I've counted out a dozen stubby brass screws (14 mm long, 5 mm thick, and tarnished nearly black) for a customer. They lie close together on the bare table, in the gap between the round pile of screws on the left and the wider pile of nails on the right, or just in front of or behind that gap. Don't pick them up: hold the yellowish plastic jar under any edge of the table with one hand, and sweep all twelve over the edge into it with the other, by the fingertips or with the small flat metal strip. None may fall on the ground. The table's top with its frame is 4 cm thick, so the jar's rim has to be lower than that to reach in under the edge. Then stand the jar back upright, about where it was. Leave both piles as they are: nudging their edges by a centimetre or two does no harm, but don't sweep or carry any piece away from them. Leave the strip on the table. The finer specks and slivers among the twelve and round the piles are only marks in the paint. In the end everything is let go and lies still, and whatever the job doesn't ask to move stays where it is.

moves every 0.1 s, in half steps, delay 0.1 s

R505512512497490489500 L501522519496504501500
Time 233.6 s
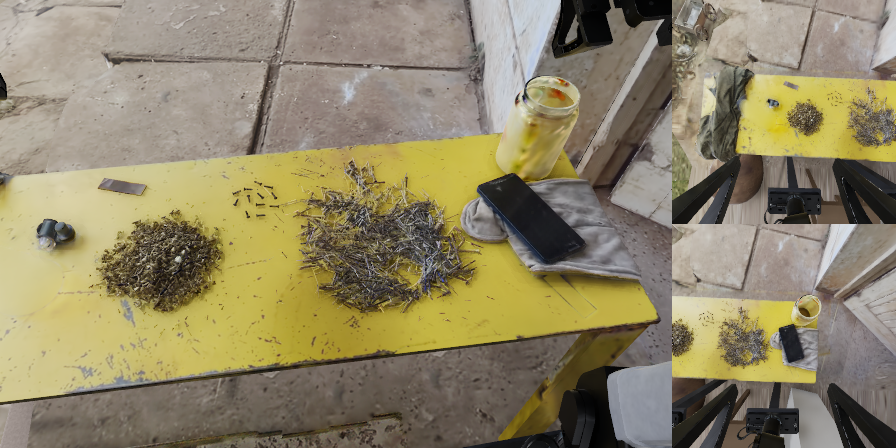C551 R559561352492589545598500517095 L425560332493587548599499515095

R508524525493480478500 L500544539492508500500
R514534535490470468500 L500566556485510500500
R512538540489464462500 L499574566485512502500
R512534540490462460500 L499572568487512503500
R512530540490460460500 L497566567491512504500
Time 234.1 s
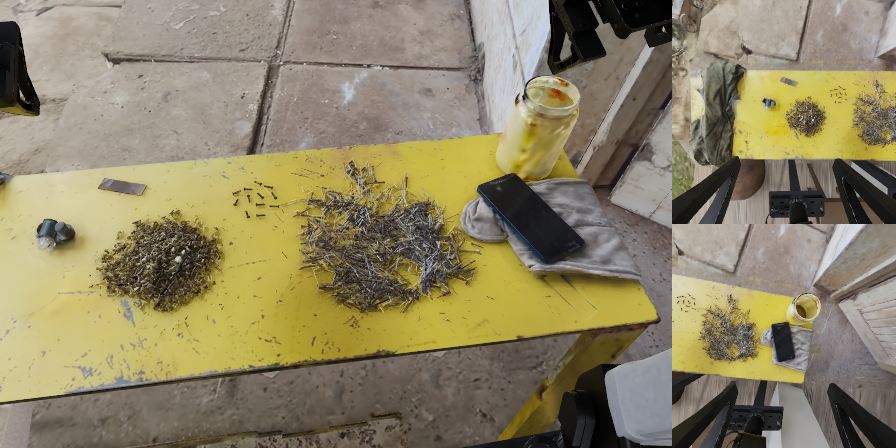C551 R561568357500593538594487532095 L426572341496592540600500510095

R513530538490460460500 L497564567491512504500
R515528539490460460500 L497568567489514503500
R511524538490460460500 L499570566489514503495
R511526538490460460500 L500570564489514503495
R509526537487460462500 L500566564489514503500
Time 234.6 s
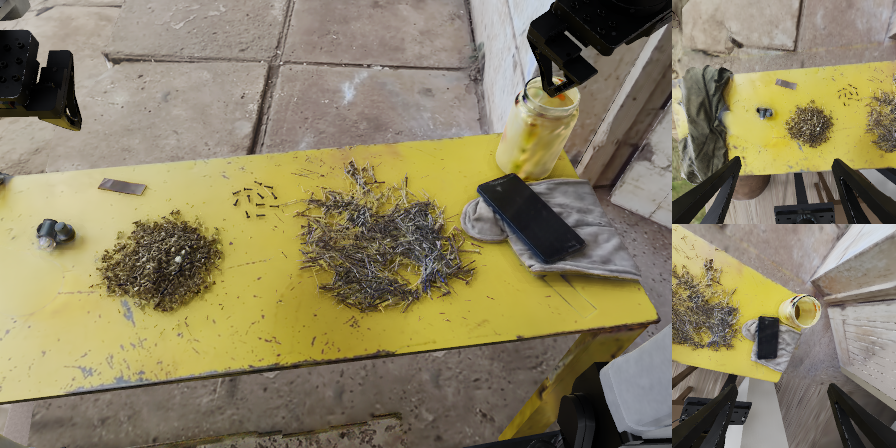C551 R563576364513595530578472555095 L426586353499595531600501502090

R509524537487460462500 L499564566489514503500
R507524537485460463500 L499560568491514504500
R507522537487458463500 L499558568491514504500
R505520536485458463500 L499558566491514504500
R505520534485458463500 L499560566489514501500
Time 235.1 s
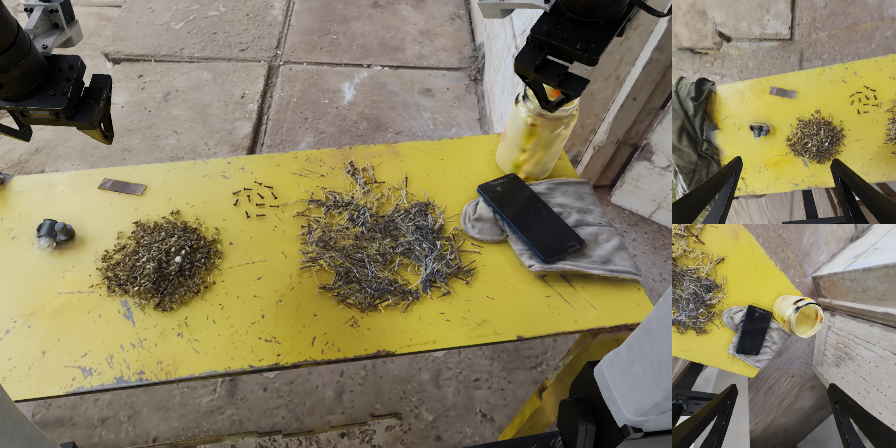C551 R564582370526593525555464575095 L426600365500598522600502493090

R502522533483458462500 L500564564487514501500
R502522532482460464500 L503566561485514500500
R502520532480460464500 L504568549485516502495
R503520530480460464500 L505572534481516501495
R500520531479460463500 L505570514479516501500
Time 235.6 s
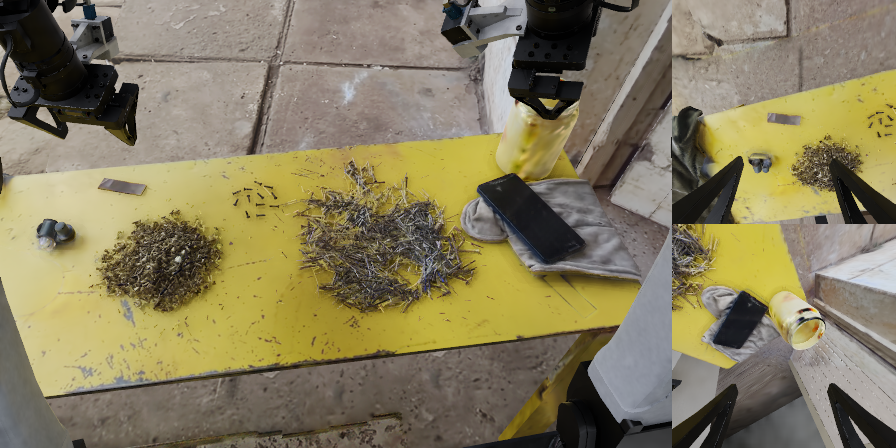C551 R563589375539589522528466590095 L425614378500599515599502485086

R499520529479460463500 L503568503479516501500
R497520528477460463500 L504566491479514501500
R497520526477462463500 L504562491481514501500
R499510518482470473500 L504544491485512500500
R499510518482470473500 L504526493490508499500
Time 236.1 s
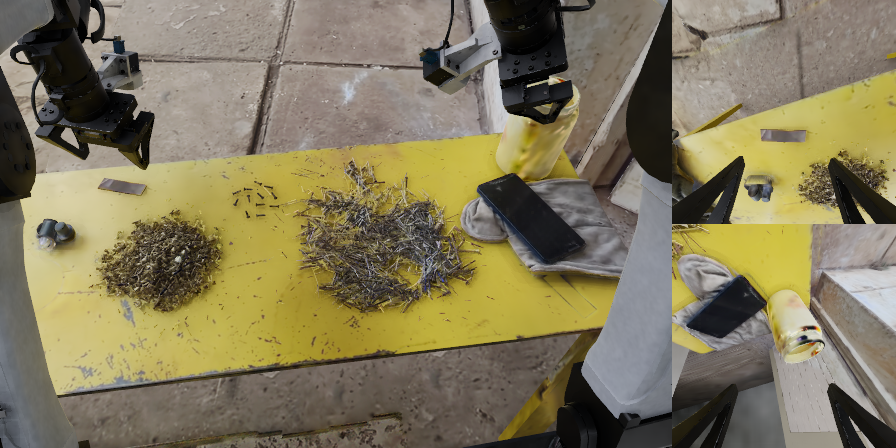C551 R562595380551583521501476597095 L425626379500600505597501477086

R499510520481470470500 L503510495494506500500
R498510516484476475500 L503506495494504500500
R494514515482474475500 L503506495494502498500
R496508514482476475500 L503506495494502498500
R497508512482476475500 L504508491494502498500
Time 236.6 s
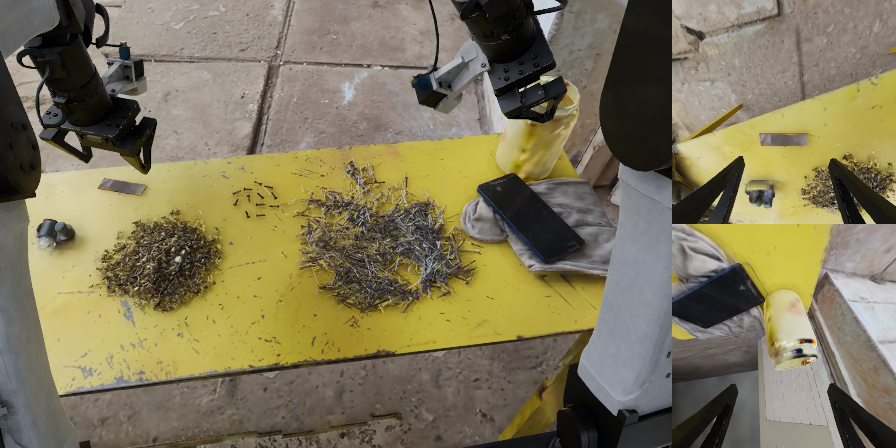C551 R561597383558578522484484597095 L425627380500600505597501475086

R498508508485482479500 L505508489494500498500
R498506508485482479500 L504506493
R498506508485482479500 L503504495
R496510509483480477500 L501504496
R496512509483480477500
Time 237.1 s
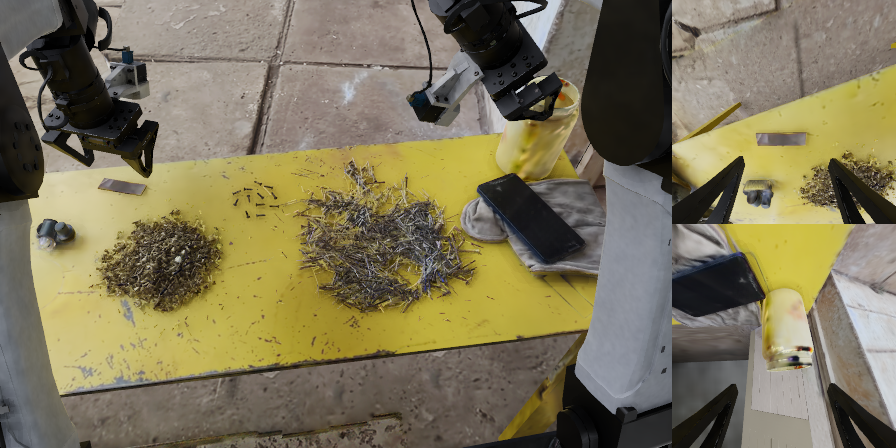C551 R560600385563574523473493596095 L426628379500600503597500475086

R498506506486484482500
R501502502489490487500
R502500499490494489500
R501500496492496492500
R501500496492496492500
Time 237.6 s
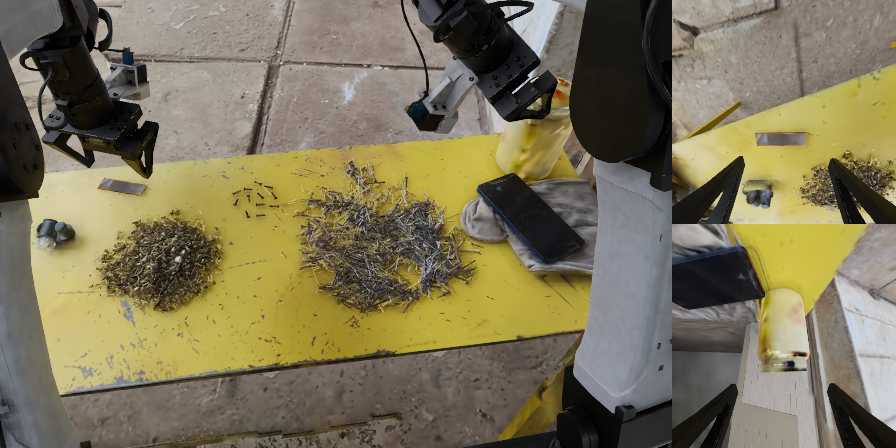C551 R560601386565572524468497595095 L426628379500600503597500475086

R501498496494496492500
R501500496494498492500
R501498496495498495500
R501500496
R501498496
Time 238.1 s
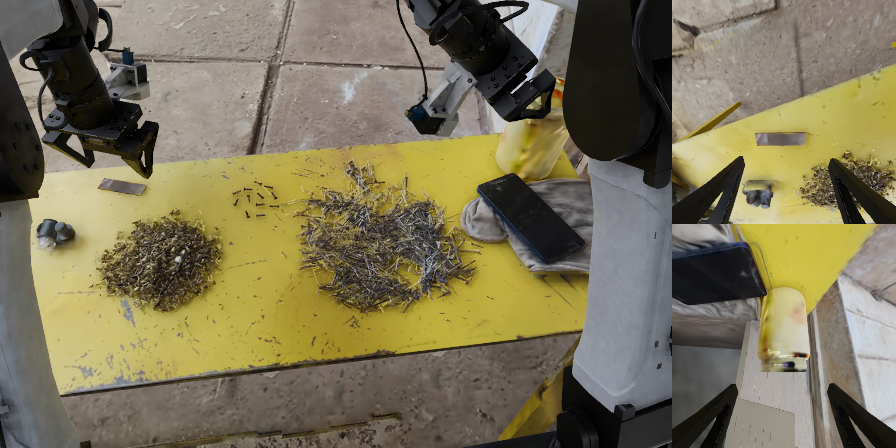C551 R560601386567570523467501594095 L426628379500600503597500475086

hold
hold
hold
hold
R510518509 L491522494500496500500
R519536515 L483544487500492500500
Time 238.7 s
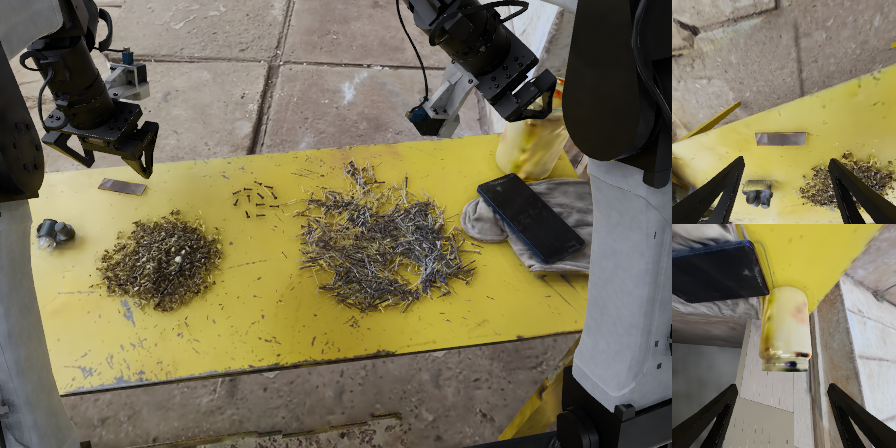C551 R560600386567570523466501594095 L426629378500600502597500475086

R532554521 L484546492500494500500
R540566523 L486530505506496502500
R547566525 L485510519510496503500
R543558524 L490508514508498502500
R534546521 L491502510
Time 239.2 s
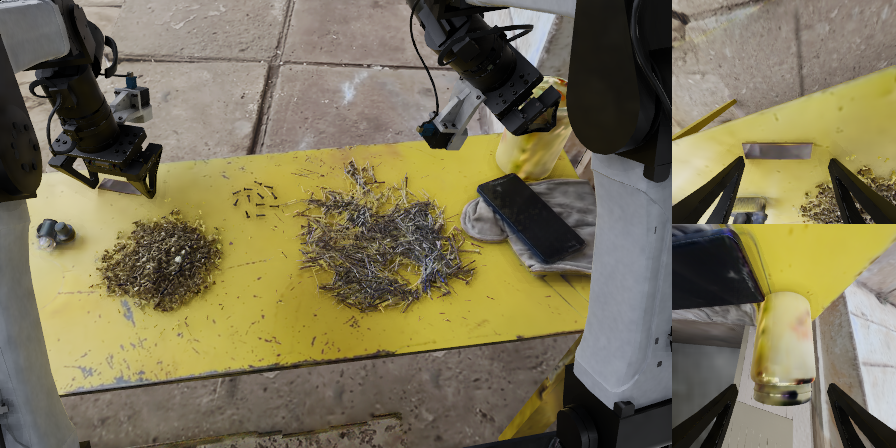C551 R566610389568570523466503594095 L425636376501600501597500477086

R528538518 L492502506
R523536514 L493500504
R522536512 L493500504
R520534509 L493500502
R521532507 L493500502
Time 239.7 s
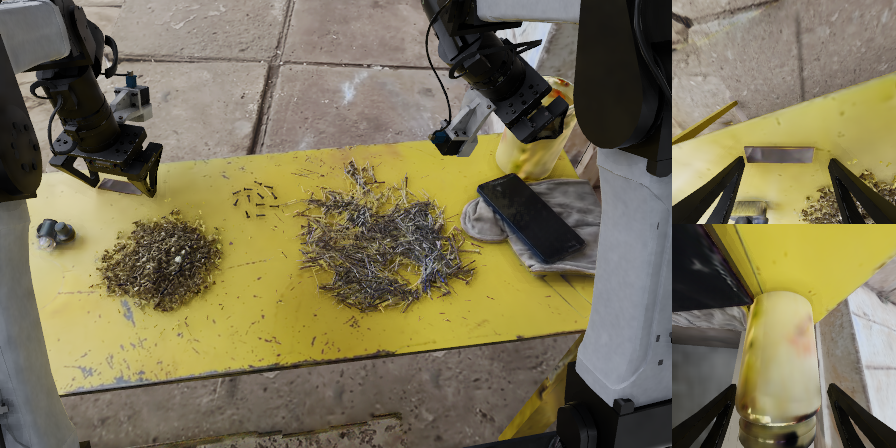C551 R569614391568570524465501594095 L425636377500600502597500477086

R519530505 L494500500
R516526502
R512524501
R509522498 L500502500
R509520498 L500504500
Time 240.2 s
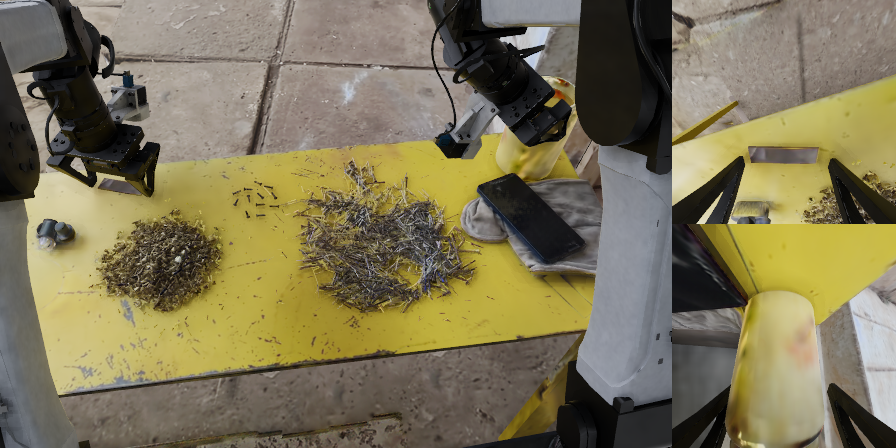C551 R571615392568569525465501594095 L424636377500600503597500478086

R509520496 L500508500
R509520496 L500510500
R507518496 L500510500
R502512499 L500506500
R498504499 L500506500
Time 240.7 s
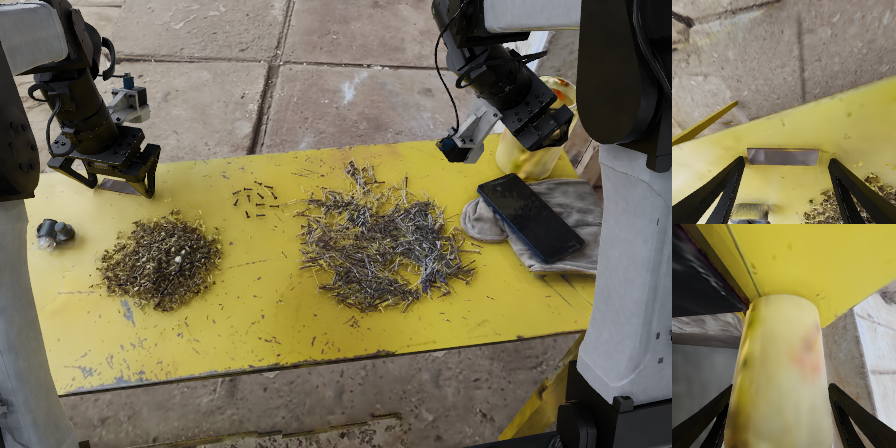C551 R572618392568570523466502594095 L424637377500600503597500478086

L501506498
L501506498
L501506498
L501504498
L501504498
L501504498
L501504498
L501504498
L501504498
L501504498
L501504498
L501504498
L501504498
L501504498
L501504498
L501504498
hold
L501504498
hold
R502498501500500500475 L501504498498500499468
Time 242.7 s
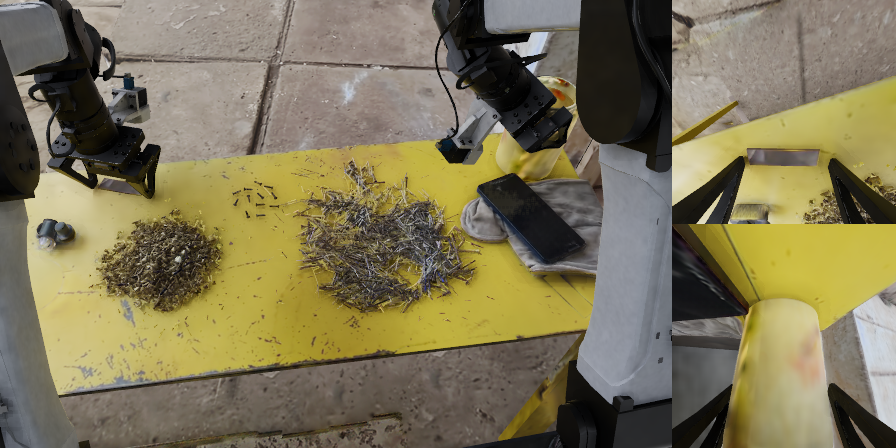C551 R572618392567570523466502594095 L424637377500600503597500477086

R502498501500500500475 L501504498498500499468
R499498502500500500486 L501504498498500499483
R499498502500500500487 L500502500500500500489
R499498502500500500487 L500502500500500500489
R499498502500500500487 L500504500500500500489
R499468502 L500486500
R499436502 L501468498
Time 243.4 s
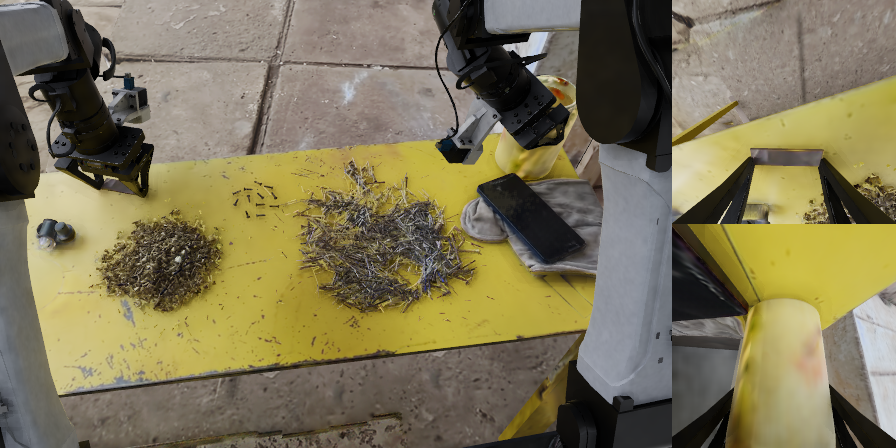C551 R572618391567571523466502594083 L424637377500600503597500477066

R495410497 L500450500
R490394489 L499434502
R473416460502488501490 L503424505
R456440439500478500490 L504422507
R443466427498470499490 L508426502
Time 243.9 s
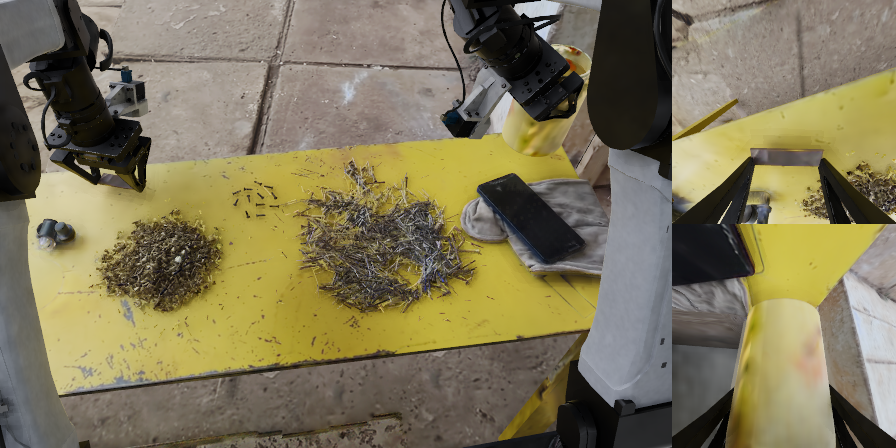C551 R570604388566570526463501593083 L424632377501600500597500477066

R435482431500468500490 L514426502504498501490
R438492438502468501490 L520426501506496502490
R439496441504468501490 L526426503506494502490
R454494461503476503490 L524430504508494500490
R452492463503476503490 L530430506510492501490
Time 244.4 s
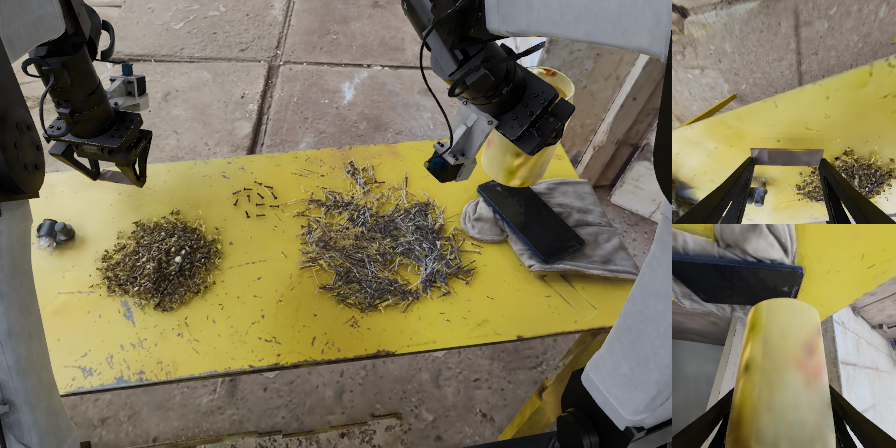C551 R558603373560571537445504583083 L427629375501600496598498478066

R449494458503476503490 L532432504512490501490
R439498441504470501490 L538430504512488501490
R452496454504476501490 L534430503512490501490
R454494455504478501490 L534430503512490501490
R452496452504478501490 L533432500512490501490
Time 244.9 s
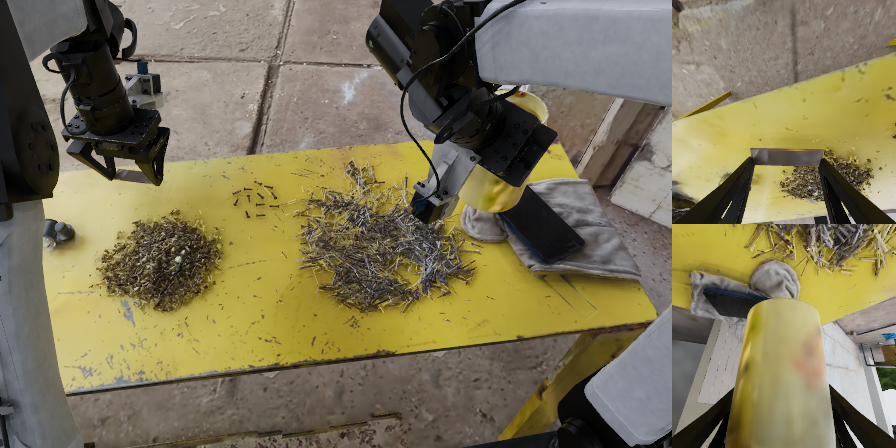C551 R549603364553571546433502574083 L433629375501600496598499482066

R442500437502474501490 L538432497512488501490
R457496452502480501490 L533434498512490501490
R461496451504482501490 L533432500512490501490
R461498444502482501490 L534434503512488501490
R452500430502476501490 L537434499512488501490
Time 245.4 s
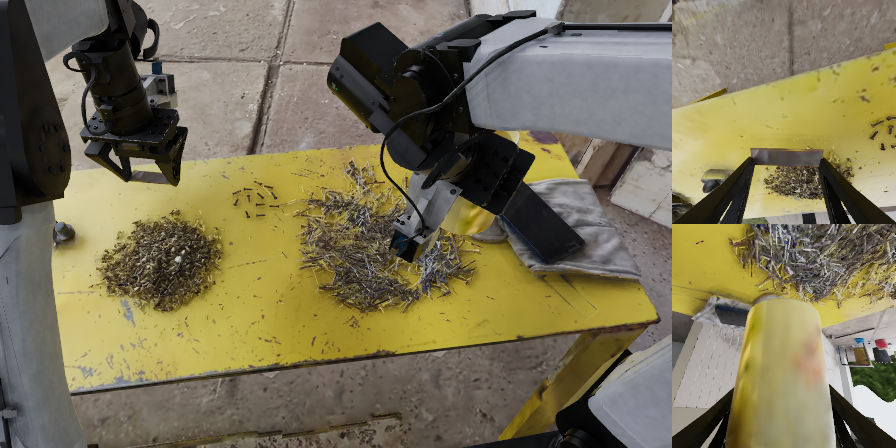C551 R538603353544571555420502561083 L439628374501600495599499487066

R464496447502482501490 L532434498512490501490
R468498448502484499490 L533434498512490501490
R465500443502484499490 L533434500512490501490
R454502430502478499490 L538434497512488501490
R470498447502484499490 L533436498512490501490
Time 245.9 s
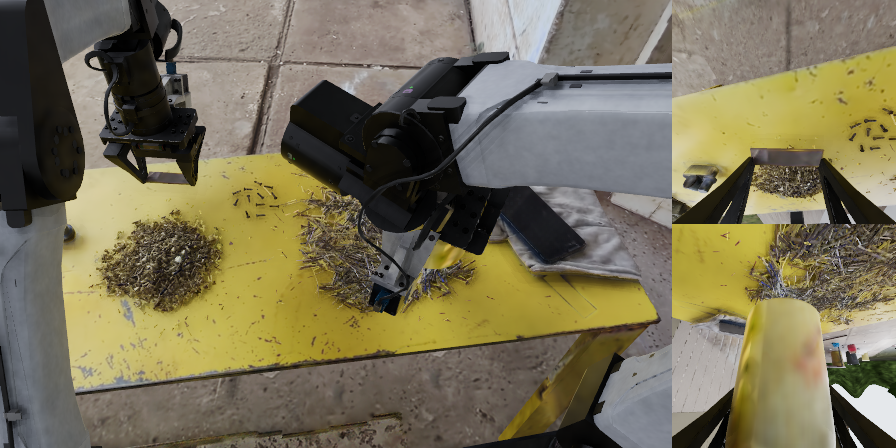C551 R527604341532572562411501545083 L446628373500600494600499491066

R474496450502486499490 L534434496510490501490
R470498447503484497490 L533434498510488501490
R458498433503478497490 L538434497511488499490
R470498449503484497490 L533434500513490499490
R471498451503486497490 L533434500513490499490
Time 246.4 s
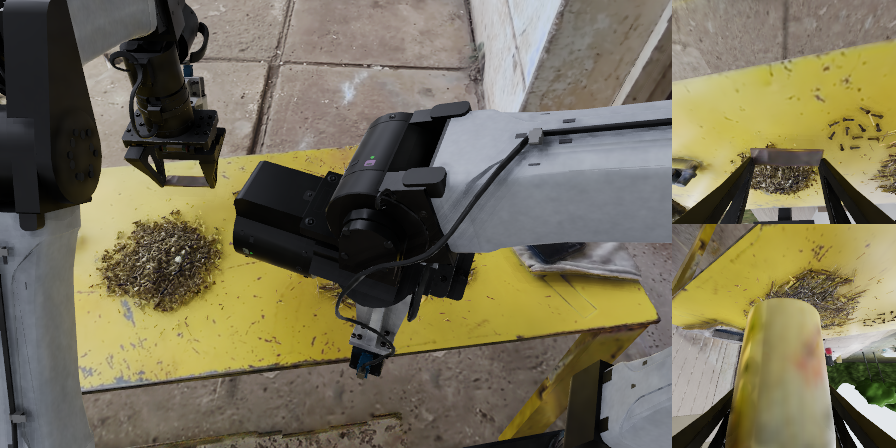C551 R517604329521572566405500530083 L452628371500600493600500495066

R466500450503484497490 L535434501513488499490
R452498438505476497490 L540434498513488499490
R462494455504484499490 L533434498513490499490
R460492454504484501490 L533434498511490499490
R457492452504484501490 L534434496511488499490
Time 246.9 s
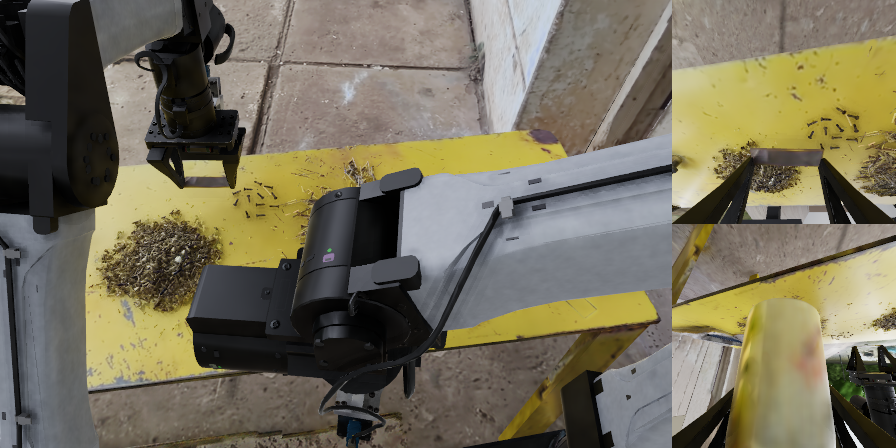C551 R510605319513572569402501517083 L459627371499600492600500499066

R446494438504476499490 L538434496511488499490
R459494452504482499490 L533434500513490499490
R460500454504482499490 L537434501513490499490
R459504452502478499490 L539432500513488497490
R449508441502472499490 L543432501511488497490
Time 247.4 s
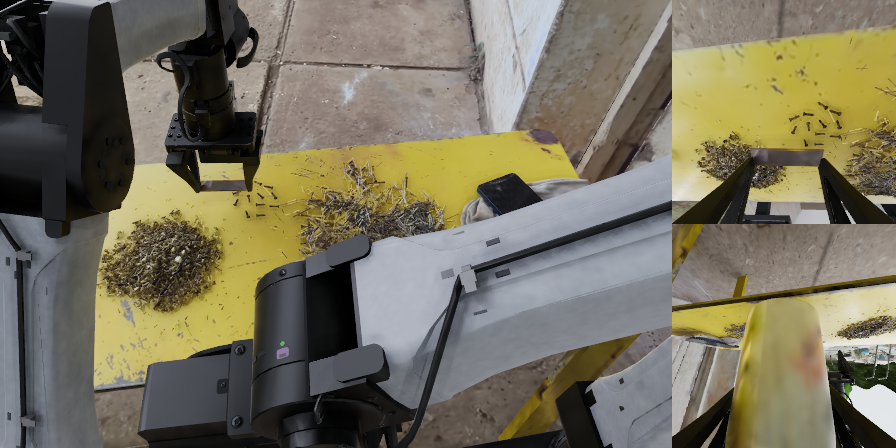C551 R501606308502571570400501501083 L465627369499600491600502504066

R453532451502468501490 L549432501511488497490
R458552462503468503490 L551432501511486497490
R468564473504468501490 L546438499511486497490
R477566484504470499490 L531444500509488496490
R477554492503474503490 L516446502509492496490
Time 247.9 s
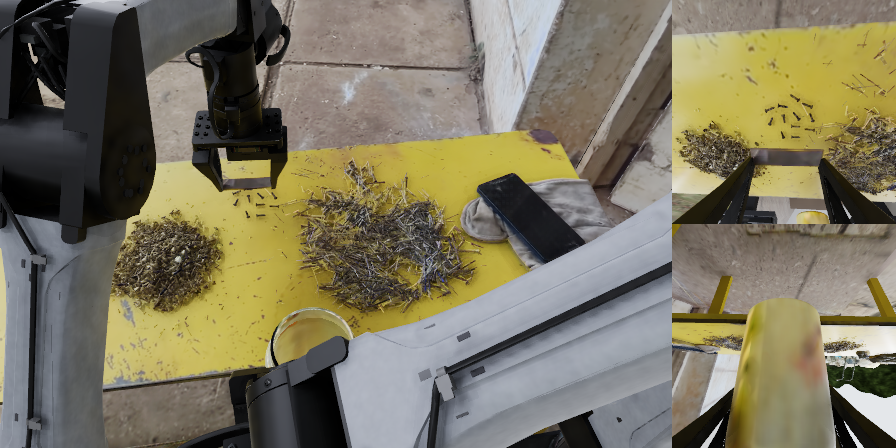C551 R495615300489572569402502482083 L473625368498600492600502509066

R480544497503478503490 L509446506509494496490
R480534497503482503490 L509446506509496496490
R482526497503484505490 L509448506511496497490
R486522498503486503490 L507450506509496496490
R492522500504488501490 L505456503509498496490
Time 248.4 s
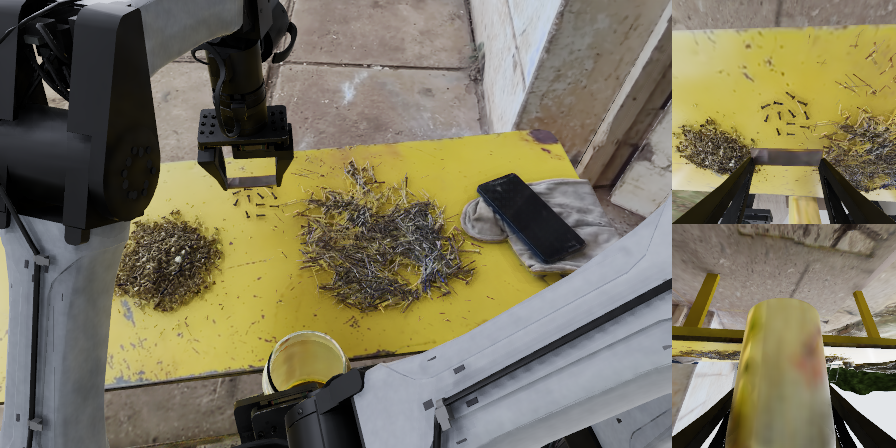C551 R494623300482572567404501473083 L473624368498600492599503511066

R490518499504490501490 L503458505509498496490
R492518500504490501490 L503468503507500498490
R494520500504492499490 L501484502
R498516501504492499490
R498510501504494499490 L501508498
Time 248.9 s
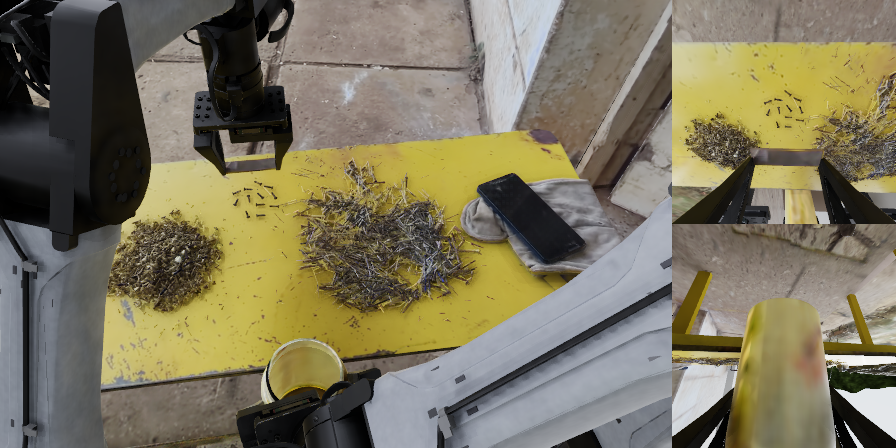C551 R493626300478571566405500468083 L474617369500600497599500512066

R499504502 L501508498
L501508498
L501508498
L501508498
L501508498
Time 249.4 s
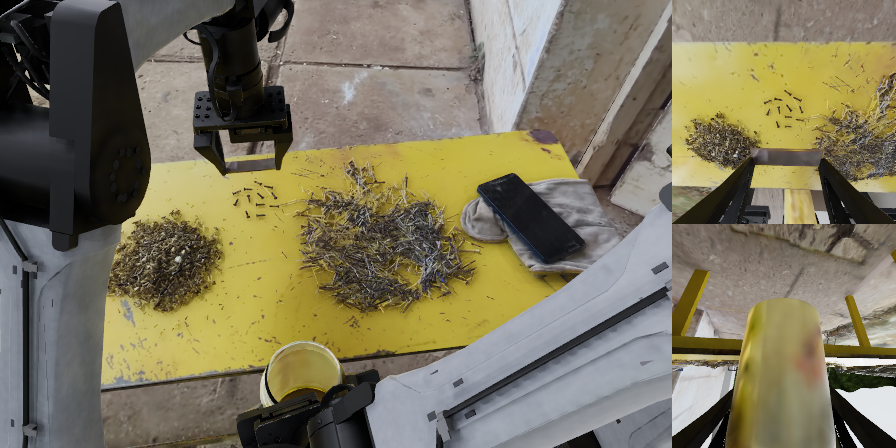C551 R493627300477571566406500467083 L474617369500600497599500512066

L500508500
L501508498
L500508500
L500508500
L500508500
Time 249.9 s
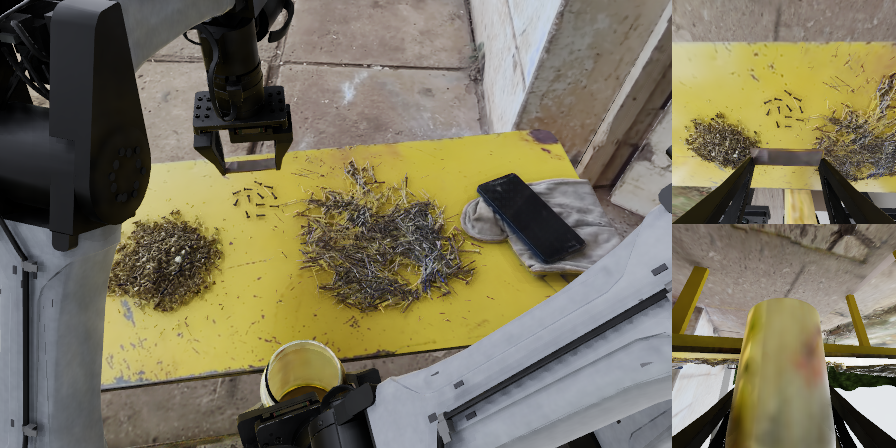C551 R493627300477570567406501467083 L474617369500600496599500512066

L500508500
L500506500
L500506500
L500506500
L500506500
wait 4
R500532500 L497502503500490500490
R498560499 L495504505500480500490
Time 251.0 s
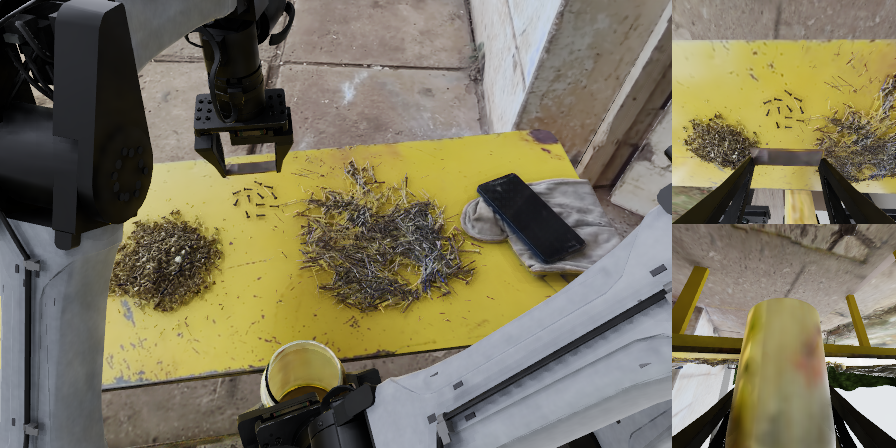C551 R493628300477570567406501467083 L474618369500600496599501512066

R498584499 L492506508500472500490
R490558497 L492504508502476499490
R479554494497500512490 L493504511502472499490
R475560493496500514490 L491504512502468499490
R481580495497500510490 L488504515502464499490
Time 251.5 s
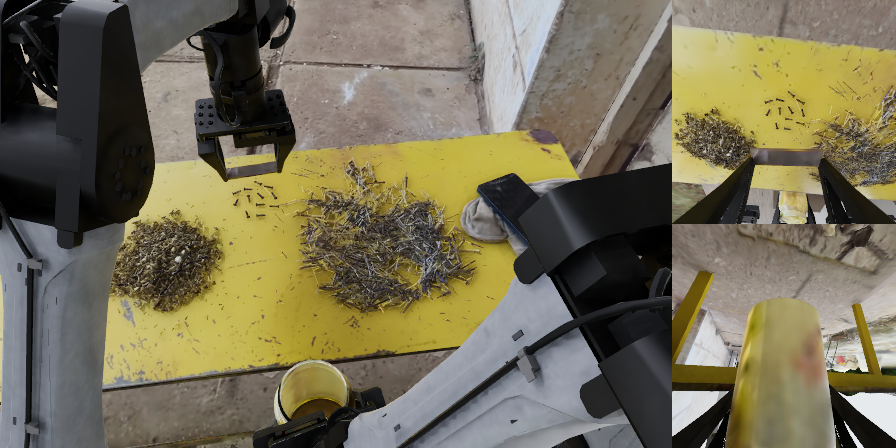C551 R495643300479570568406505467083 L474619369500600495597501524066

R485558496498500508490 L488504513502470499490
R478556496497500512490 L488504515502470499490
R472560495496500515490 L488502515502468499490
R480580497497500512490 L487502517502464499490
R486558498498500508490 L487500517504470499490
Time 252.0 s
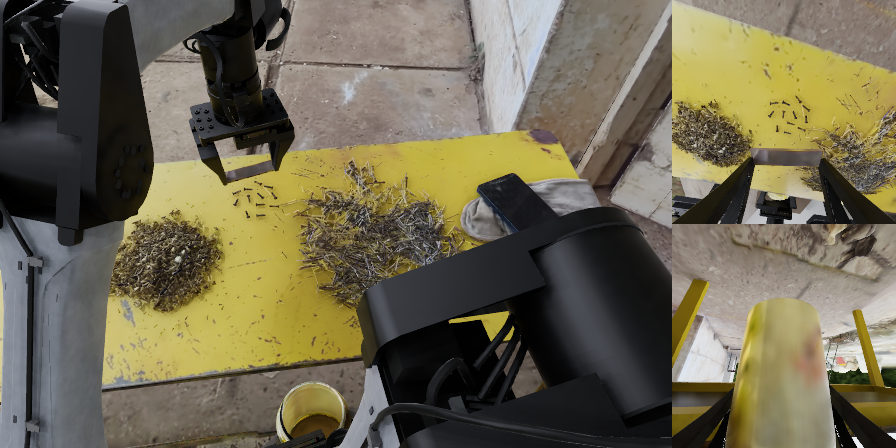C551 R495658300480571568406506467083 L473621370501600494592502540066

R477536519497500512490 L486500521504464499490
R470522538496500514490 L485500525506456500490
R473514557497500510490 L483502527504448499490
R478504567 L480504528504444499490
R477496541497496505490 L480502528504442499490
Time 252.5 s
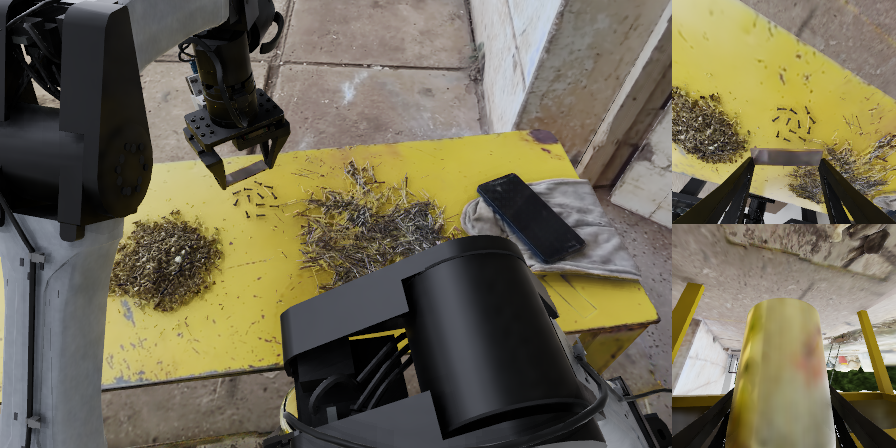C551 R495664308480570569405504469083 L471623371501600494580502560066

R475496516495494505490 L481502526506442500490
R477498500495494505490 L483502527506442500490
R483498495495496505490 L482502528506442502490
R485498496495498505490 L473518530504456501490
R486498496495498505490 L468530535504470499490
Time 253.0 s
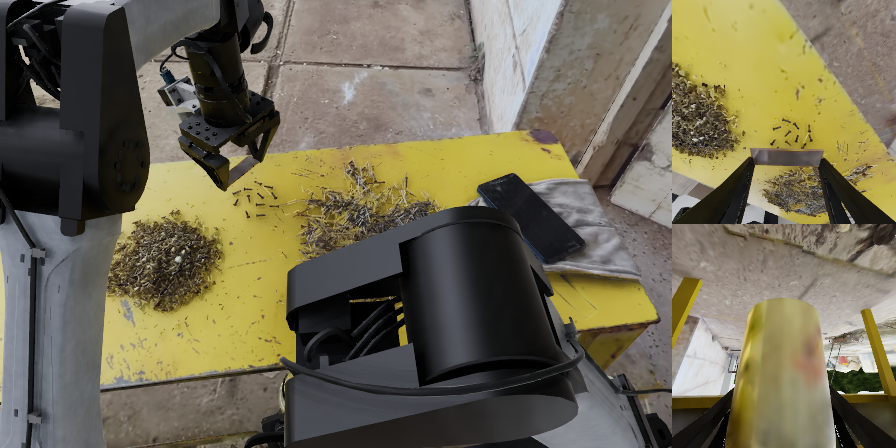C551 R494664311479570568406504467083 L468625374503600496558502581066

R488498499497498505490 L466534535504482499490
R488496499 L471526532504490499490
R492496500 L481520524506494500490
R496496501 L491514520506496500490
R498496501 L494512515506496500490
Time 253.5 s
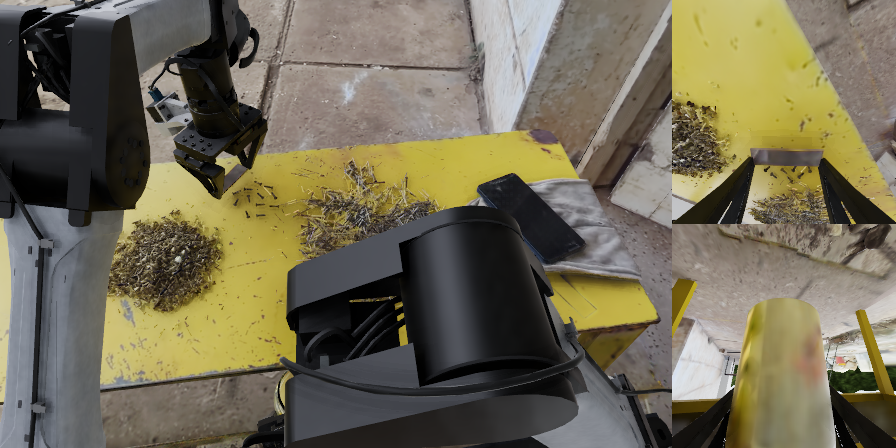C551 R492664310477571567406502466083 L464632378503600496553502585066

L492516508
L493520504
L493520504
L493516504
L493516504
